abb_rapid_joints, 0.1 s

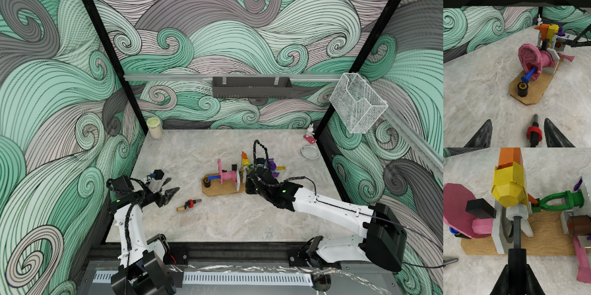R joints 50 78 51 -19 20 40, 280 -53 150, 68 29 -67, 15 -95 -26, 17. L joints 33 52 36 -46 66 60, 232 273 194, 66 -66 -36, -71 -71 0, 59. Camera -132 66 861, 65 1 -76, 1 -100 0
T_ROB_R: MoveAbsJ [49.7,78.2,50.6,-18.5,19.7,39.9], vmax, fine, tool0;
T_ROB_R: g_MoveTo 17.4;
T_ROB_L: MoveAbsJ [33.4,52.3,35.8,-46.0,66.3,60.1], vmax, fine, tool0;
T_ROB_L: g_MoveTo 58.9;

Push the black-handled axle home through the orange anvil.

T_ROB_R: MoveAbsJ [48.7,79.4,51.9,-17.8,19.3,39.2], vmax, fine, tool0;
T_ROB_R: g_MoveTo 0.0;
T_ROB_L: g_MoveTo 59.8;
